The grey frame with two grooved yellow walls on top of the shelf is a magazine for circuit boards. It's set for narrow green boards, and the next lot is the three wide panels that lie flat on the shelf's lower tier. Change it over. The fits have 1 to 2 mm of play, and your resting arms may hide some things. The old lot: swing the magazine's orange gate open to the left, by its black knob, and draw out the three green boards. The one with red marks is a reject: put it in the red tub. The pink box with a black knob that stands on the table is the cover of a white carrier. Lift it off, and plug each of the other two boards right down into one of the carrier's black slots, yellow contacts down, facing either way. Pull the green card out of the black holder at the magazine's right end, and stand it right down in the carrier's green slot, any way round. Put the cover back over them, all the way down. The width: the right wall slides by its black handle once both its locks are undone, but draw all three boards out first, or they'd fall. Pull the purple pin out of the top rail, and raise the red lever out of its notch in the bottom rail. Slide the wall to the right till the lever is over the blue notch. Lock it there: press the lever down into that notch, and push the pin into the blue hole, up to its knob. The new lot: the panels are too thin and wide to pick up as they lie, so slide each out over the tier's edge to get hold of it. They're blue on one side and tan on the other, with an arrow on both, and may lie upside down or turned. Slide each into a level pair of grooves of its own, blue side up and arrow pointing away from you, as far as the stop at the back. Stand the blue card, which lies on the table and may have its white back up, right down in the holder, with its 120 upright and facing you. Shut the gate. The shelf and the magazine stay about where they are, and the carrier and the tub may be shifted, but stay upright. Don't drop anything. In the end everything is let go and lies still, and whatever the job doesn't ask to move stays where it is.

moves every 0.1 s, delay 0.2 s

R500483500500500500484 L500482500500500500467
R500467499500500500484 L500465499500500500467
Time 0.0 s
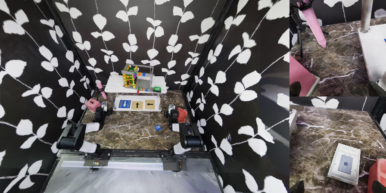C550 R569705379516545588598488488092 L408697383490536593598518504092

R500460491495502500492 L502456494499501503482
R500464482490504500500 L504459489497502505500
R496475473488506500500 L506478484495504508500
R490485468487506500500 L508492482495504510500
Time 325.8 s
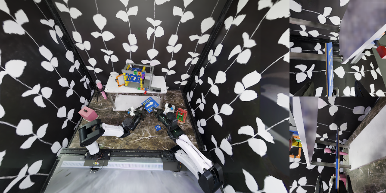C550 R518656354445514582528596502003 L504659358554479581470405496055

L503505500
L503504499
L503504499
L502503499
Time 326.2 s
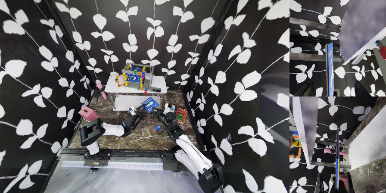C550 R518656354445514582528596502003 L505659359555480581471404496055

L502502499
hold
hold
L500500500500500500460
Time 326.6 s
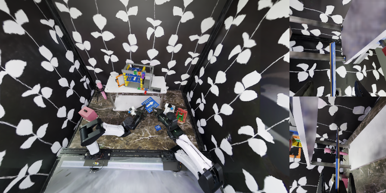C550 R518656354445514582528596502003 L506660359556481581471404497055

L500499500500500500460
L500499500500500500463
L500499500500499500484
hold
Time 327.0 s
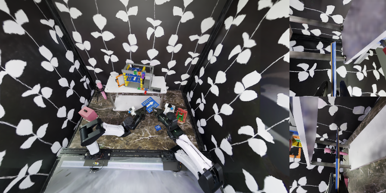C550 R518656354445514582528596502003 L506660359556482581472404498010

hold
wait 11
R500500500500500500517
R500500500500500500517
R500500500500500500512
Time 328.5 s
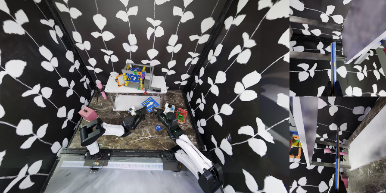C550 R518656354445514582528596502005 L506660359556482581472404498003

L501502498
L501502498
L501502498
L501502498
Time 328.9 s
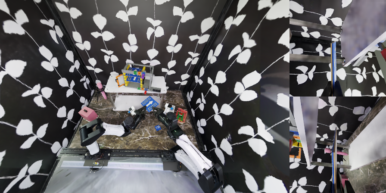C550 R518656354445514582528596502018 L505660360554481582471404497003

L502502497
R506499490 L498503492
R513498481 L494504488
R515508472495495495500 L485504485499497503498
R514523469491491489500 L479501484497493505498
R507535475488486483540 L473497486495488509498
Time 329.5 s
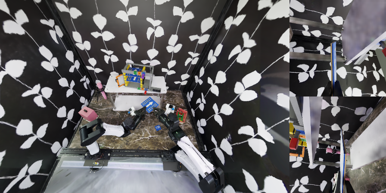C550 R521654351445512582527596504019 L505661358556481581471404498003

R500541479486482479540 L471489487495485509498
R499543485485481478536 L468481486495483510498
R500541487485482478516 L465481486495480512498
R499531487489486484508 L473491493495484512498
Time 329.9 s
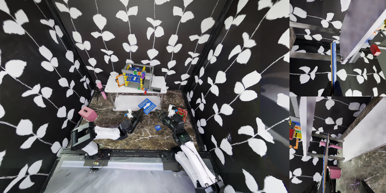C550 R525657345440524577538592501062 L499657352550485586475403498003

R499527487490487485500 L474488495495484512498
R501525488491487486500 L474482495495483512498
R503523491492489486500 L474475492496484510498
R503526491491489485500 L472467492497483508498
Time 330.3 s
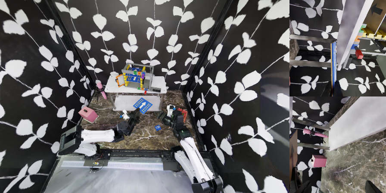C550 R526664344437541566553585498073 L491651349538492592483402498003

R503527489491488485500 L471467495497482509498
R504523491491489486500 L473472496497483510498
R505524491491489485500 L473470498497483511498
R505525490490488484500 L472468501497482511498
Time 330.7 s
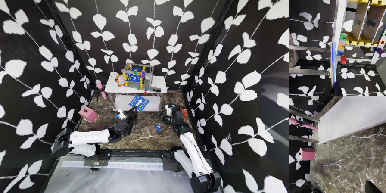C550 R527669344439553558564576498073 L485639346525494597486401498003

R505523489491490486500 L476472501497484510498
R507523489491490484500 L476472505496484510498
R509525490490489482500 L476472509496483512498
R508523491491491485500 L481480509496486511498
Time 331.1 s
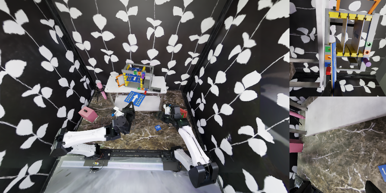C550 R528674344441565548574567499073 L479627347511497599491400498003

R509525490490491484500 L484483516496485511498
R509526488490490483500 L486485524496484511498
R508521489491491485500 L489487521497487510498
R507523488490489484500 L492490522498490506498
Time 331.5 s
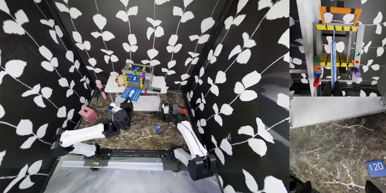C550 R530679345448576539583556502073 L476618350498499600494400498003

R509525487488488482500 L494492524498493504498
R509528487487487479500 L495494520499494503498
R510529486486486478500 L496498511499497503498
R511529484486486477500 L498501502498499503498
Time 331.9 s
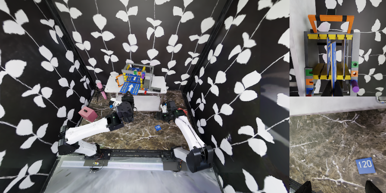C550 R531683345456585530590544507073 L475613358488499599497400499003

R513528485486486477500 L498501500499500503498
R514528485486486477500
R514527484485486477500
R514526484485485477500 L498501500
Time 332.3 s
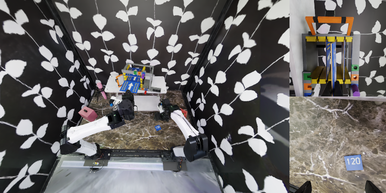C550 R532690346471594516595527515073 L474613360487499599498400499003

R514525484485485477500 L498501500
R513525485487486478500
R511523487488488481500
R510517487490491485500
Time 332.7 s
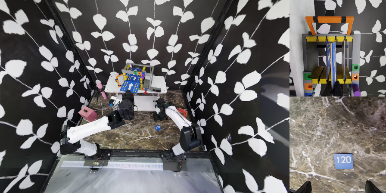C550 R533697346487599505596511527073 L474613360487499599499400499003

R510514486491494489500
R509512483492496492500
R508513482491498494500
R508515481491498494500
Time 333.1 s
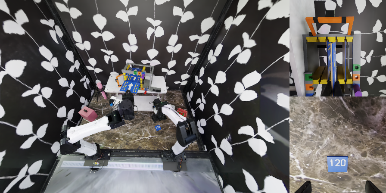C550 R533702347497600500594502534073 L474614360487500599500400500003

R508518480490498495500
R508519479490498495500
R507517479490498495500
R507514480491498495500
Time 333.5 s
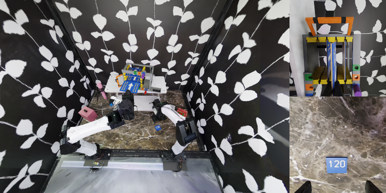C550 R534704347498600500594502535073 L474613360487500599500400500003

R507511480492498495500
R507510480492498495500
R507509480491499495500
R508508481492499495500
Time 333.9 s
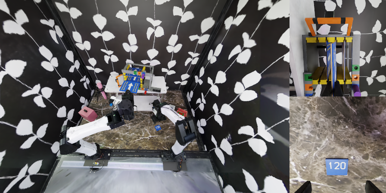C550 R533705347499600499594502535073 L474613360487499599500400499003

R508508481492499495500
R508507482492499496500
R506505486493499497500
R504502492496500498500
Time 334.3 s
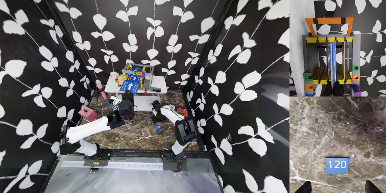C550 R534707345500600496593501536073 L474613360487499599500400500003

R502501496
hold
hold
hold
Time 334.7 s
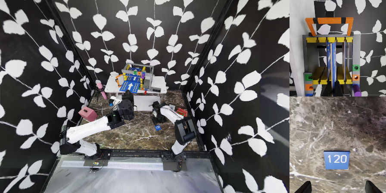C550 R535707342503600491593501536073 L474613360487500599500400500003

hold
R500512499 L500499504
R500522499 L501499507
R499525499 L502500508
R497522504 L504499508
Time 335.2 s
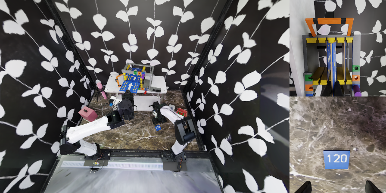C550 R536709341503599490593500536073 L474613360486499599500400500003

R495518508504500502500 L506499508
R495515509504500502500 L507499508
R496514508504500502500 L507499507
R496510507503500502500 L507498506
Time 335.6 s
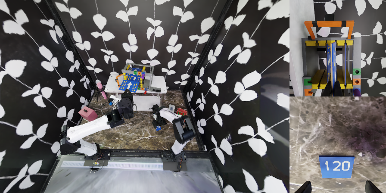C550 R536716339504599488593500536073 L473614362486499599500400500003

R496509507503500502500 L507498506
R496509507503500502500 L507498508
R497510505 L507498509
R497510505 L507498509
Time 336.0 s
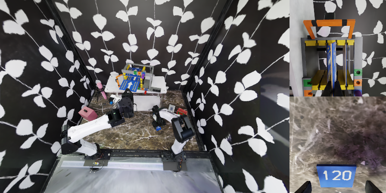C550 R536720339504599489593500536073 L473614364486500599501400500003

R497506505 L507497506
R496503506 L506497504
R497502506 L506498503
R496502506 L506498503
